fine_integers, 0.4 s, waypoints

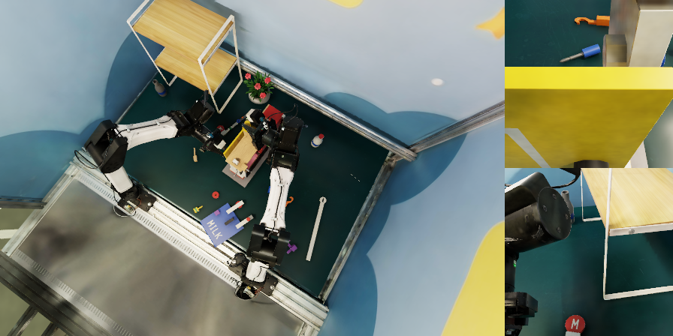R 449 3 240, 12 94 -31, 99 -13 -2, 20. L 341 42 112, -7 -91 -41, -100 7 1, 17. Camera 183 -180 1007, 18 11 -98, 53 -84 1
44854,340,24049,-15543,-13428,-11056,2006,34138,4192,11158,14509,-15502,9288,1670

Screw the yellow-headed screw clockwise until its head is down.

44954,427,24506,-15316,-13472,-11285,1786,34148,4180,11176,14433,-15410,9343,0
